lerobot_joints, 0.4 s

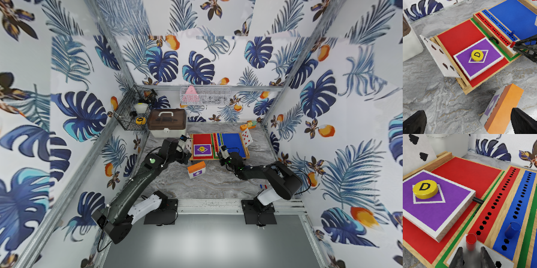R joints 35 90 25 42 0 0, 330 -77 104, 76 52 -39, 57 -82 0, 19. L joints -30 55 62 -49 0 0, 247 161 270, 63 -37 -68, -50 -86 0, 89. Camera -122 62 899, 63 0 -78, 0 -100 1
{"right_j1.pos": 34.6, "right_j2.pos": 89.6, "right_j3.pos": 24.8, "right_j4.pos": 42.3, "right_j5.pos": 0.4, "right_j6.pos": -0.2, "right_grip.pos": 21, "left_j1.pos": -29.9, "left_j2.pos": 55.4, "left_j3.pos": 61.7, "left_j4.pos": -49.1, "left_j5.pos": 0.5, "left_j6.pos": 0.2, "left_grip.pos": 97}

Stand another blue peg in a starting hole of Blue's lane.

{"right_j1.pos": 34.3, "right_j2.pos": 65.2, "right_j3.pos": 29.2, "right_j4.pos": 5.0, "right_j5.pos": 0.2, "right_j6.pos": 0.9, "right_grip.pos": 21, "left_j1.pos": -29.9, "left_j2.pos": 55.4, "left_j3.pos": 61.7, "left_j4.pos": -49.1, "left_j5.pos": 0.5, "left_j6.pos": 0.2, "left_grip.pos": 98}
